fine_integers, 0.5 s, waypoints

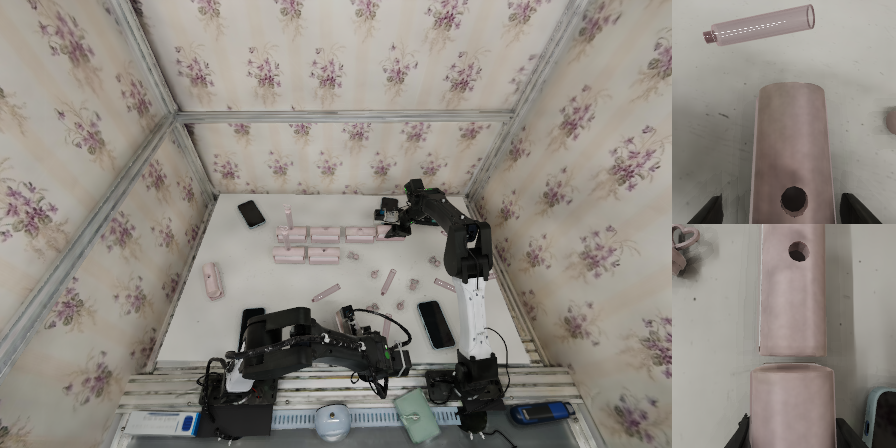R 505 -157 56, 14 49 -86, 99 -2 15, 46. L 134 9 43, 66 21 -72, 28 -96 -1, 67. Camera -133 56 875, 63 -2 -77, -2 -100 1
50534,-15716,5624,-19626,-20045,-6815,4574,13421,943,4317,-27790,-3922,-11179,6733

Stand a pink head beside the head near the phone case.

50260,-15657,4251,-19608,-19947,-6680,7498,14536,597,3980,-27852,-3833,-11384,5307
